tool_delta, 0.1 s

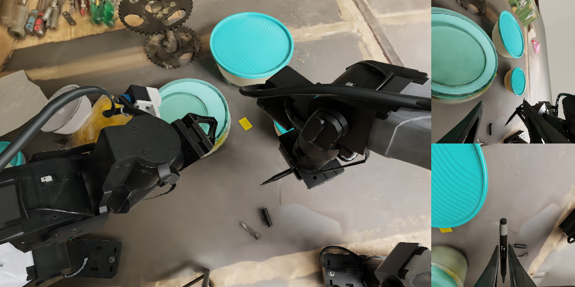R 157 446 131, 12 99 3, 42 -2 -91, 12. L -37 373 176, 47 56 68, 66 -73 14, 62. Camera 551, -2 93 38, 100 2 0

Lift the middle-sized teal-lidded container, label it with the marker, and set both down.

R534501496502496517488 L490501507499501496499
